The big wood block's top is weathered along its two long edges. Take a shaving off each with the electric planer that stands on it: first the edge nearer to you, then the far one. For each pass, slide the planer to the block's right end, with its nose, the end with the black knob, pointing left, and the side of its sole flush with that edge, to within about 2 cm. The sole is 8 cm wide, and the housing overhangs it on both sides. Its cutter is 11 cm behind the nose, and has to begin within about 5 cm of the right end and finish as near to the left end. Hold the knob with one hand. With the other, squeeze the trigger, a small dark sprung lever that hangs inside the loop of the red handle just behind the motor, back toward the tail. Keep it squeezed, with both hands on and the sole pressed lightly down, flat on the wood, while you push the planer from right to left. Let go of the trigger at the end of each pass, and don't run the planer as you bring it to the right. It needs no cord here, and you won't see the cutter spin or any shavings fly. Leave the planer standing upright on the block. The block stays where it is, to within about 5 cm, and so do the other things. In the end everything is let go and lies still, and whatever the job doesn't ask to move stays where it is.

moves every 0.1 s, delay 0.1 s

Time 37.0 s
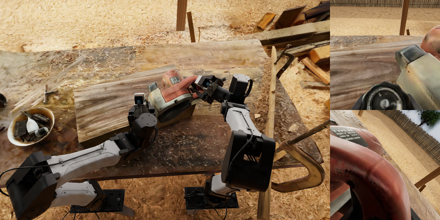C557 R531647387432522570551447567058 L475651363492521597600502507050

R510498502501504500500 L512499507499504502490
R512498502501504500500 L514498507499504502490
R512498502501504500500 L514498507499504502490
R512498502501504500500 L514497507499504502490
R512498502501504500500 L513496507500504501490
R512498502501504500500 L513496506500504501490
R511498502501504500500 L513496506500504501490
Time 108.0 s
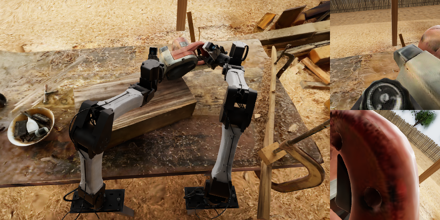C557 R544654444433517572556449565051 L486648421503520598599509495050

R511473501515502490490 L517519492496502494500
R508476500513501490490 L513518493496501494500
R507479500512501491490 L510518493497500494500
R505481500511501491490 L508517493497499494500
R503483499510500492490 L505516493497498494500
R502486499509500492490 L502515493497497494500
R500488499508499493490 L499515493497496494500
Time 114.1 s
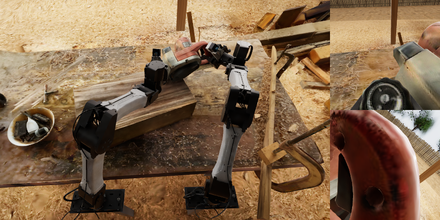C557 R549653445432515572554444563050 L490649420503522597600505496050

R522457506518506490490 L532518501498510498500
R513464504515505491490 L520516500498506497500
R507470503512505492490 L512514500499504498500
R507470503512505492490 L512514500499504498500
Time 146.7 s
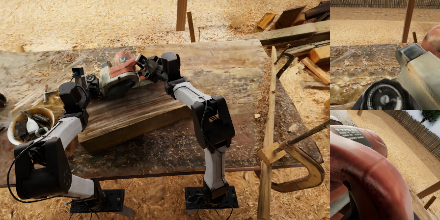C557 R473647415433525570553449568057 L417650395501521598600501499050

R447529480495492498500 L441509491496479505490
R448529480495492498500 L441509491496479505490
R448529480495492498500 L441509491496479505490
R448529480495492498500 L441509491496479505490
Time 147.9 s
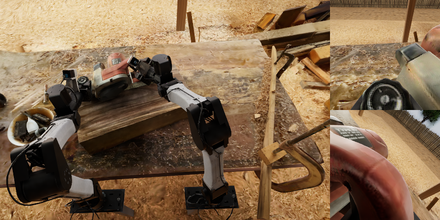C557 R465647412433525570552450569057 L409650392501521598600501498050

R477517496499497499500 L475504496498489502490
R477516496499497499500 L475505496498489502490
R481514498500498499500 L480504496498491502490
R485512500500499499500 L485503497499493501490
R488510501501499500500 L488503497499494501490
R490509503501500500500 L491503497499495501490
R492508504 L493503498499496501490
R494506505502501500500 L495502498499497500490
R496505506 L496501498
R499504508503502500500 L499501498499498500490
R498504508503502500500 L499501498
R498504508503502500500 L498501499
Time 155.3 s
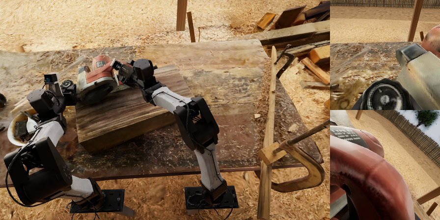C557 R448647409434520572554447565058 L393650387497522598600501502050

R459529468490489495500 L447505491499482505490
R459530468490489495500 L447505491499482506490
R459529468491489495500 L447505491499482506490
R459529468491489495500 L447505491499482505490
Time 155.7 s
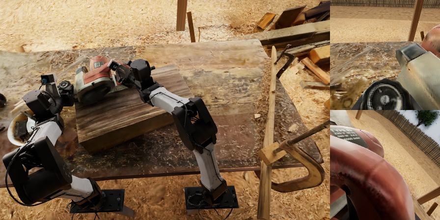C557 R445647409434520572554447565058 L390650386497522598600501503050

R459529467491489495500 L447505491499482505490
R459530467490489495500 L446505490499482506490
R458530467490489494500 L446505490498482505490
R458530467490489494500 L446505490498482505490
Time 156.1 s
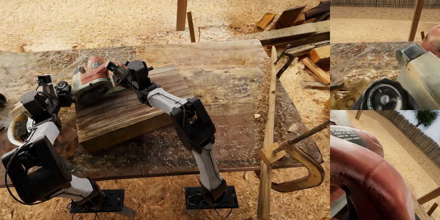C557 R443647408434520572555447565058 L388649385497521598600501503050

R459530466490489494500 L446505490498482505490
R460530466491489495500 L447504490499482506490
R460530466491489495500 L447504490499482506490
R459530466491489495500 L447504489499482506490
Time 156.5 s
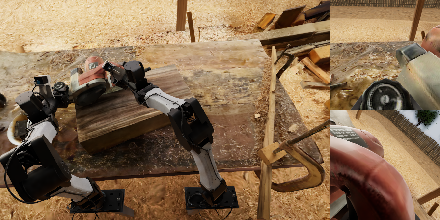C557 R440647407434521573555447564058 L385649384498522598600501502050

R458530466491489495500 L446504489499482506490
R458530466491488494500 L446504489499482506490
R459530466491489494500 L446504489499482506490
R459531466490488494500 L446504489499482506490
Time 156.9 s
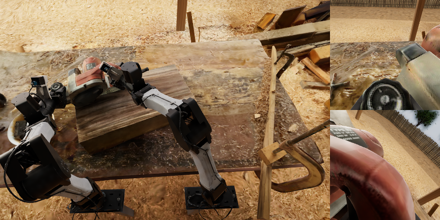C557 R438646406434520573555446564058 L383649383497521598600501503050

R460531465491489494500 L446504489499482506490
R460531465491488494500 L446504489499482506490
R460531465491489495500 L446504489499482506490
R459531465491488494500 L446504489499482506490
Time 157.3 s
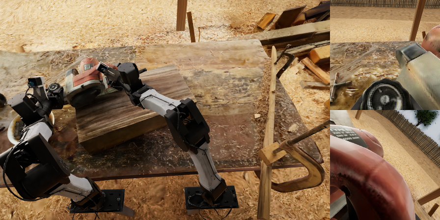C557 R435646405435520573555446564058 L380649383498521598600501502050

R470525472492490496500 L459503491499486505490
R480520478493491496500 L471503494499489504490
R487517482494491497500 L480503495499491503490
R486517482494491497500 L480503495499491503490
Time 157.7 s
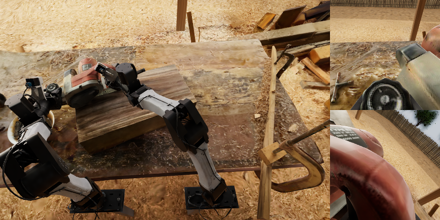C557 R434646405435520573555446564058 L379649382498521598600501502050

R490514484494492497500 L485502496500493502490
R494512487495492498500 L489502497500495502490
R496510489495493498500 L493502498500496502490
R498509490495493498500 L495502498500497501490
R500508491495494498500 L498502499
R502506493496494499500 L501502499500498501490
R504505494496495499500 L503501499500499500490
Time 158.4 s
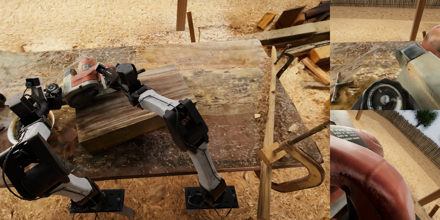C557 R434646405434520573555446564058 L379649382497521598600501503050

R506503496496495499500 L504501499500500500490
R506504496496496499500 L503501499
R506504496495496498500 L503501500
R504504495495496498500 L503501500
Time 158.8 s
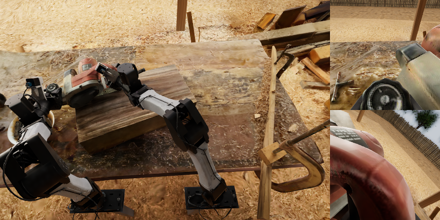C557 R434646405433519572554446565058 L379649382497522598600501503050

R505504495495497498500 L503501500
R505504495495497498500 L503501500
R505504495495497498500 L503501500
R504504495495498498500 L503501500
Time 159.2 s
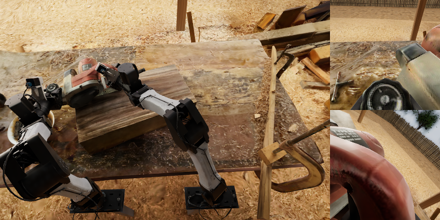C557 R434646405432519571553446565058 L379649382497522598600501503050

R504504495496498498500 L503501500
R504504496496500498500 L503501500
R505504497496501498500 L502501500
R505504497496501498500 L502501501
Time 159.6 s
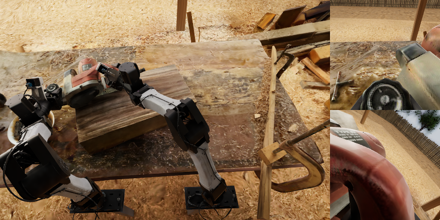C557 R434646405430519569552447567057 L379650382496522598600501504050

R505504497496501498500 L502501501
R506504498496502498500 L502501501
R506504498496502498500 L502501501
R506504498496502498500 L502501501
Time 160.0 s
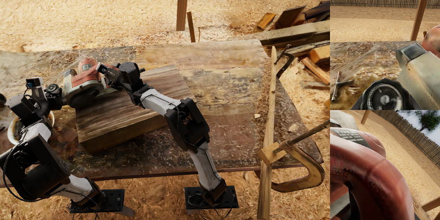C557 R434646404430519568551447567057 L379650382496521598600501504050

R503503498497505497522 L500501500500502500514
R500502499497508496522 L497500500499502501513
R500499501500510495514 L496498500499503502510
R501490504504510496500 L495490502502504505500
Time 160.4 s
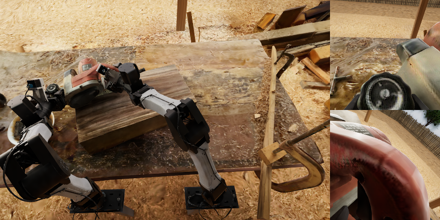C557 R434649403430524567551451571079 L379652381496525597600497505062

R501490504505509496500 L495490502502504506500
R501490504505508496500 L497490502503504506500
R501490504506507496500 L497489502503504506500
R501490504506506496500 L497489502503504506500
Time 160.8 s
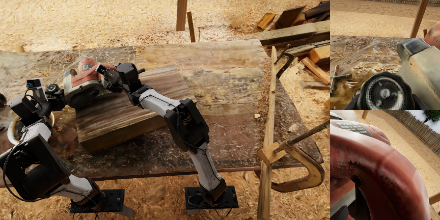C557 R434649403432525569553452570079 L379652381496526597600496505062

R501490504506505497500 L497489503503504506500
R501489504506504498500 L497490502504503505500
R501489504505503499500 L497490502504502505500
R500488504505502501500 L497490501503500504500
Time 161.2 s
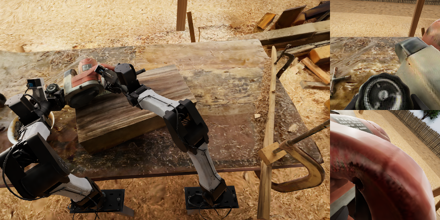C557 R434650403436527572553449567079 L380652381499526597600498501062

R500488504504501502500 L497491501503500503500
R501489504504501502500 L497491501503499502500
R501490504503501503500 L497492501503499501500
R501490503503501503500 L498492502503499501500
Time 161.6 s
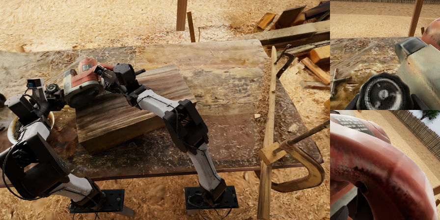C557 R434649403437527572553447566079 L379652381500525597600500500062

R501491503502501503500 L498492502
R501493503 L499494501
R501495502 L499496501
R501498502 L499498500
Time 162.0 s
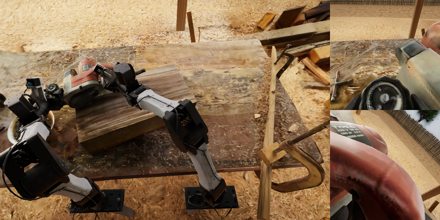C557 R433647404436524573554446565079 L379650382499523597600502501062

hold
R501502501
R501502500
R501502500
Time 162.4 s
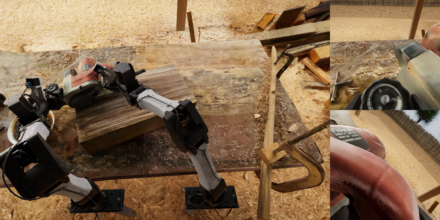C557 R433647404436523574555447564079 L379650382499523597600501501062

R501502501
R501502500
R501502500
R501502500
R501502500
R502502499500499499500 L501497499
R502501497 L501495497
R506500492 L501492490
R510498485 L501489483
R519494476 L502486471
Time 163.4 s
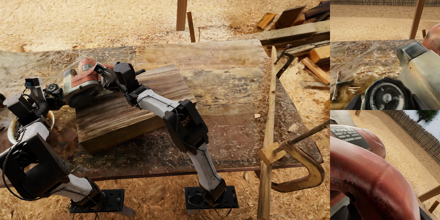C557 R434648403436524573555447565079 L378649381498523597600501502062

R526484470 L505488463
R529477465 L505491456498502499500
R529475465503499501500 L508495455497503499500
R521479473503499501500 L512503466496505498500
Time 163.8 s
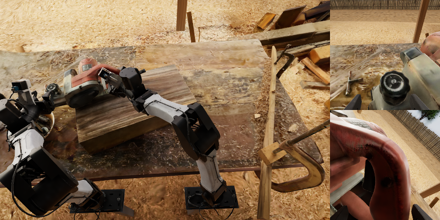C557 R442646395437526573554447566079 L375640370493519598600504506062

R520478475502499501516 L515502467495506497533
R521478473502499500516 L514498466495506496533
R522477473501500499509 L513492467495505495518
R520474475 L513484472497506497500
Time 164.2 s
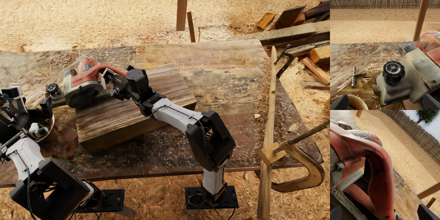C557 R448638387436523573555447565094 L375637359493521598600504507094

R513484484 L514488484498506497500
R508500490498500497500 L514497492498506497500
R504512494497500496500 L513506496498506496500
R503514495497500496500 L511506498498505497500
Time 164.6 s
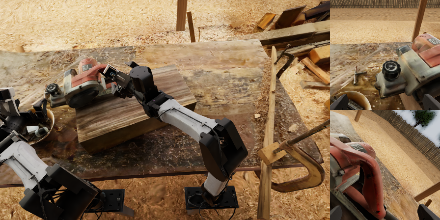C557 R452629383435519574556447563094 L376632354495521598600503505094

R502512496497500496500 L509504498499504498500
R502511496498500497500 L508503499499503498500
R502509496498500497500 L506502499
R501505497 L505501499
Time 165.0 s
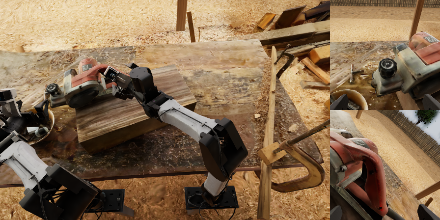C557 R452632383436523573555447565094 L378633354497523597600501503094

R501499498 L503500500
R500495498
R501495499
R500496499
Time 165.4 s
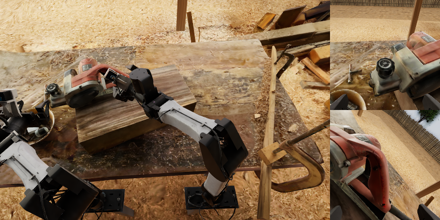C557 R452633382436524573554447565094 L379633353498523597600500501094

hold
hold
hold
hold
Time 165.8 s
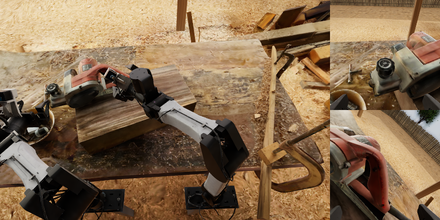C557 R452633382436524573554446565094 L379633353498523597600500501094

hold
hold
hold
hold
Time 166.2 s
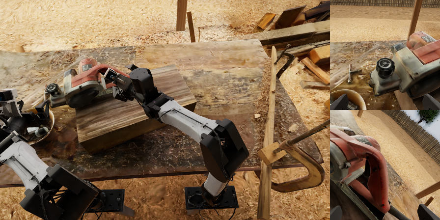C557 R452633382436524573554446565094 L379633353498523597600500501094

hold
hold
hold
hold
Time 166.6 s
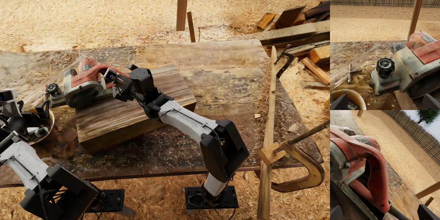C557 R452633382436524573554446565094 L379633353498523597600500501094

hold
hold
hold
hold
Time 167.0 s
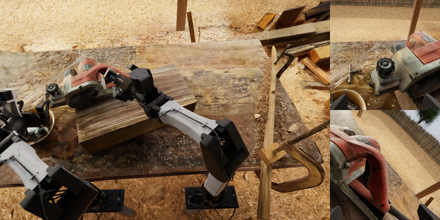C557 R452633382436524573554446565094 L379633353498523597600500501094

done
